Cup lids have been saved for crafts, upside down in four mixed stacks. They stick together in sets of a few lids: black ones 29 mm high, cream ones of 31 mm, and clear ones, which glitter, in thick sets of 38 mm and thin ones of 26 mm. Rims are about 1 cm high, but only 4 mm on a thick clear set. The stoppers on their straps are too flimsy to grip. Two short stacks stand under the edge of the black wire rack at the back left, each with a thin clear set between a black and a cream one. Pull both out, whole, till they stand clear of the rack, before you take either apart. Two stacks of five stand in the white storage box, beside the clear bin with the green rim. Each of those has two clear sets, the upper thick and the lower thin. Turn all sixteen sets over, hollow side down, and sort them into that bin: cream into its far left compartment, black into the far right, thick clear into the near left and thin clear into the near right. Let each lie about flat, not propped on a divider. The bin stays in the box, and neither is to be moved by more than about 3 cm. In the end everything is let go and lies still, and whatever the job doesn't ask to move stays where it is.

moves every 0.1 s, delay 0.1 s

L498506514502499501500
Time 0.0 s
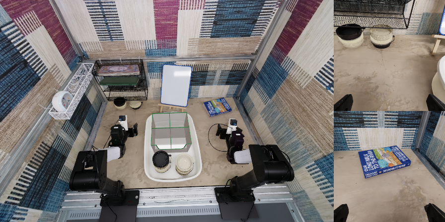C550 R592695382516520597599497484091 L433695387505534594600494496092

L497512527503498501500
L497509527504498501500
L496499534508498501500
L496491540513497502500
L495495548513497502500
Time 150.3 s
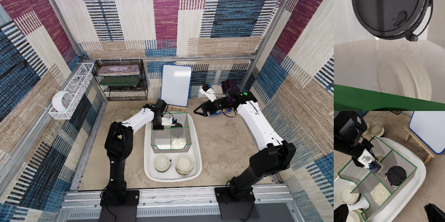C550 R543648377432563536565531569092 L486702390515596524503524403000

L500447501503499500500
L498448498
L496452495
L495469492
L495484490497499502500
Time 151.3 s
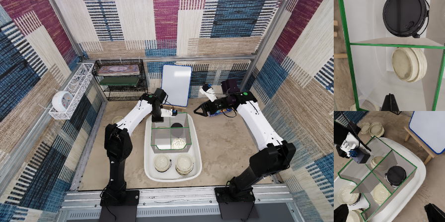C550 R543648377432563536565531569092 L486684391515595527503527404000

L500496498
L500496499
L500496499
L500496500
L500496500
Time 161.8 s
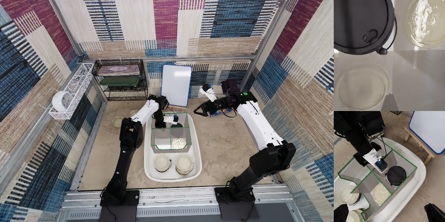C550 R543648377431563536565531569092 L491705384522596482505481402000

L490479507507501503500
L486484501511501506500
L486475504519501506500
L488460509527500504500
L494452516533500503500
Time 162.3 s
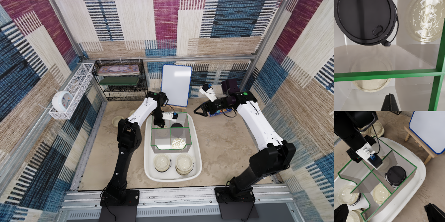C550 R543648377431563536565531569092 L488695385519598494505493400000

L499459512527493501500
L501471507519486499500
L503482497511478497500
L505487488508474495500
L508486480507472493526
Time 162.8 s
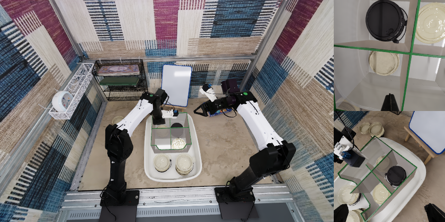C550 R543648377431563536565531569092 L489683381518597516518512402000

L510483477508471492526
L511483476509470491518
L511485476508469491500
L512489474508468491500
L512490474508468491500
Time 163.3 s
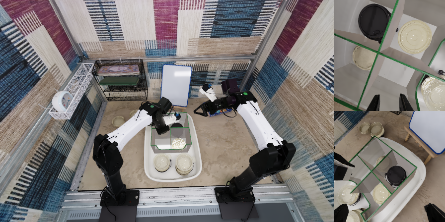C550 R543648377431563536565531569092 L493679366520595523544513411026

L512492472508468491500
L511492473508467490500
L506493487507473492500
L506494487507473492500
L508495484508472492500
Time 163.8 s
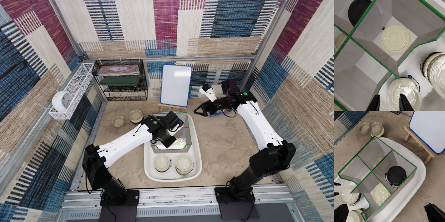C550 R543648377431563536565531569092 L498677349519593531568510428026

L505496487507477494500
L507495482508477493500
L506495482508474492500
L503497487507477494500
L504498486507477494500
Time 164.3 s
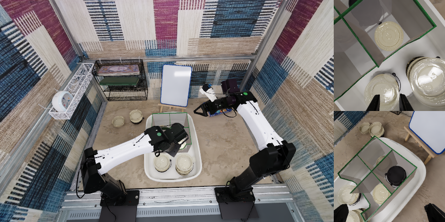C550 R543648377431563536565531569092 L502677336517591538583507445026

L501499489507477495500
L500501490507478496500
L500501491506482496500
L498504497506483497500
L498507500506485499500
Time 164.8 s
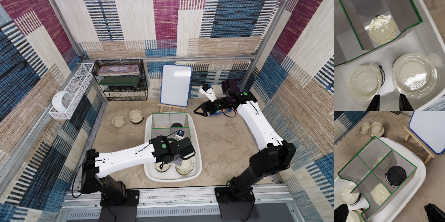C550 R543648377431563536565531569092 L506677327516589543592502462026

L498508502506488499500
L499508503506489500500
L499510504506490501500
L501509503506491501500
L501509503505492501500
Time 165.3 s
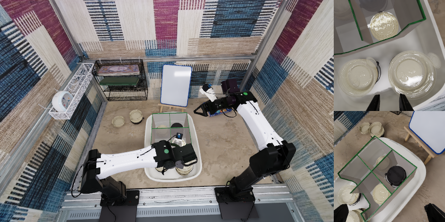C550 R543648377431563536565531569092 L507678323514588545596499472026

L499508505505493501500
L498507507505494502500
L497506509506496502500
L497505509506497503500
L497505509506498503500
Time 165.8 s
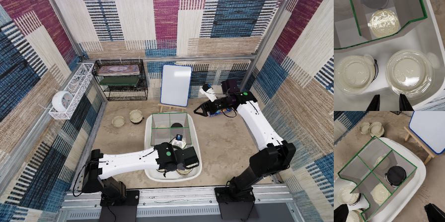C550 R543648377431563536565531569092 L507680322513588545597498477026

L498504509506498502500
L498504507505498502500
L500502505503499501500
L501500504
L501499502
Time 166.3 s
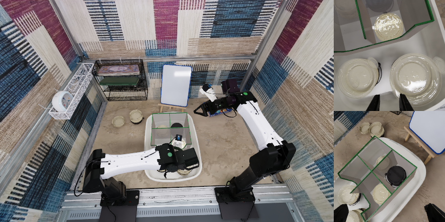C550 R543648377431563536565531569092 L506681324509586549598502478026

hold
hold
hold
L500510503
L501521506
L502532509
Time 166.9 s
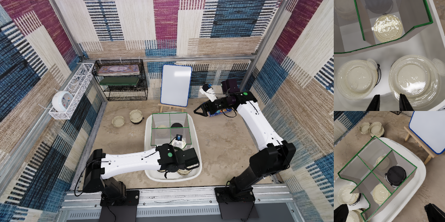C550 R543648377431563536565531569092 L506683324509586550598502479026

L504535512
L507530511
L509524509500501497500
L510513506500502497500
L508506503499502497500
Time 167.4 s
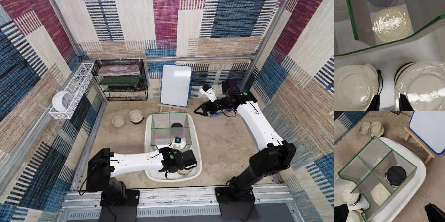C550 R543648377431563536565531569092 L506694328508586551598503480026

L504506500
L502506498
L501506498
L500506497
L500506497
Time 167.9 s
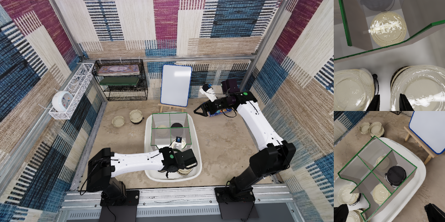C550 R543648377431563536565531569092 L508694329510585552598501479026

L500505497
L500505497498501501475
L500505497498501501475
L498504497499500501490
L497503497
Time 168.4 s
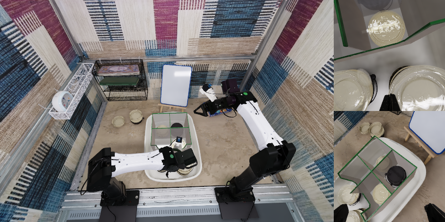C550 R543648377431563536565531569092 L508695329511585551598500478002

L497503498
L497503498
R501496500 L498499499
R502492499 L499496499
R500486499 L500490500
R499482499 L500485500
R495482500 L500477500
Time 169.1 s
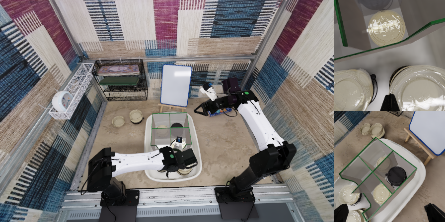C550 R543645377431563537565530570092 L508695329510586550598501478001

R492487501 L501469501
R486492503496500500500 L500460510505498495500
R481495503496501499500 L499453519510497489500
R477497504496501499500 L496453529515496483500
R476497506496502499500 L493450539520496478500
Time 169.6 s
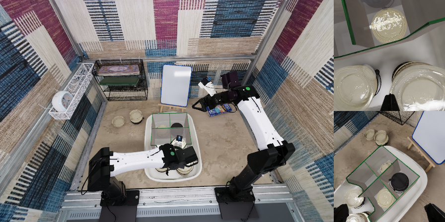C550 R538637377430561537563529572092 L507690329509587548598502478001

R476500509496503499500 L492452546523495476500
R476502510496504498500 L495454549525495475500
R476505511497504498500 L498454552526495474500
R475505512498504498500 L499453553528495473500
R475506513499504499500 L499449555529495472500
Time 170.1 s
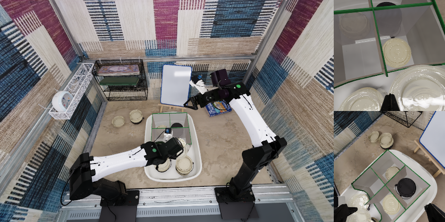C550 R528636378430562535563531572092 L499686341522576562597486482001

R475506516500504499500 L500445556529495471500
R475506517501504500500 L494443560529493472500
R475507519501503500500 L490443560529492473500
R482505516501503500500 L494448543524495479500
R483505516502503500500 L494448540524496480500
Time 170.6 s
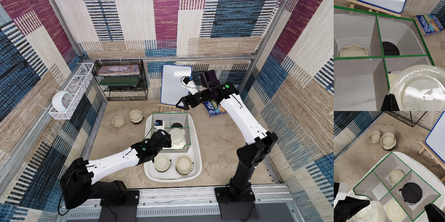C550 R517639380431564534563531571092 L495683361534552578592465484001

R483506515502503500500 L496445541525497478500
R485505514502503500500 L497448537522497479500
R485507515502503500500 L496448540523497479500
R487508515502503500500 L496445541525498478500
R489507514502503500500 L496446537523498479500
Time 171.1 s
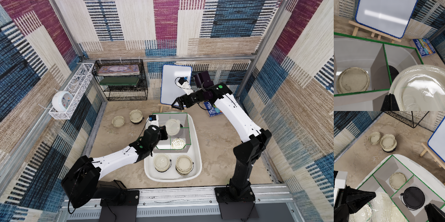C550 R513641382431564534564531570092 L492680373537535586587453481001

R488509514 L493444538524497479500
R487512514 L493439539526498478500
R488512513 L492441536525497479500
R488512512 L491442535524497480500
R490512512 L494438530524498480500
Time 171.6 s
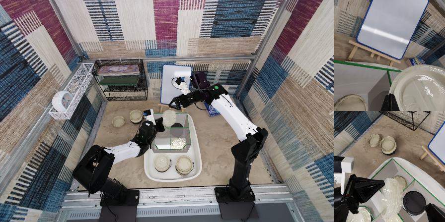C550 R509643384431563535564531570092 L488679387537520591581445479001

R490512512 L494436528523498481500
R491513511 L494436525522498482500
R492512510 L496437519521498484500
R491513510 L498442512518499487500
R490515511 L499448508516499489500
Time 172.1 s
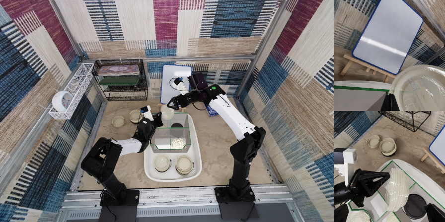C550 R508644385431563536564530570092 L486675394537508592575439475001

R489516511 L498450506514499491500
R491516511 L497452506514498491500
R491515510 L497454506513498492500
R491515511 L497454506513498492500
R490515510 L497460504512498493500
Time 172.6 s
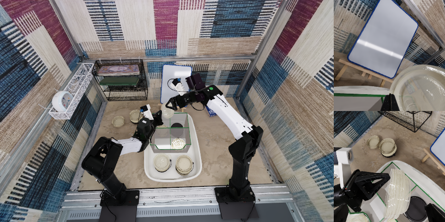C550 R505646387431563536564530570092 L487670396538501593572437471001

R491514510 L497471501509498495500
R494513509 L497482499505498497500
R495511508 L498489499503499498500
R496509507 L498492499
R496510507 L499494499
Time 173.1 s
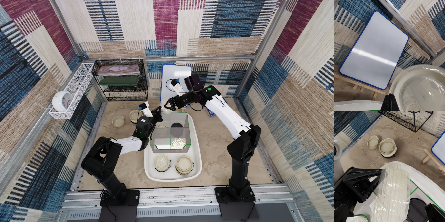C550 R504647387431563536564530570092 L487664397537493593570436467001

R496510507 L499497499
R497510506
R498507504
R499503502 L500502500
L500502500
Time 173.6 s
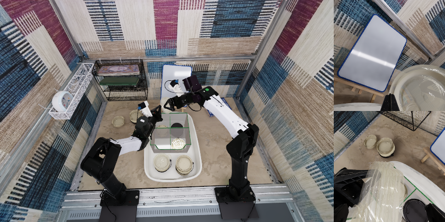C550 R503650389432564537566530569092 L487662396537492593569436467001

R500498500 L500502500
L501502500
L501502500
L500502500
L500502500
L501502500
R500499499500499500460 L500502500
R500499499500499500460 L500502500
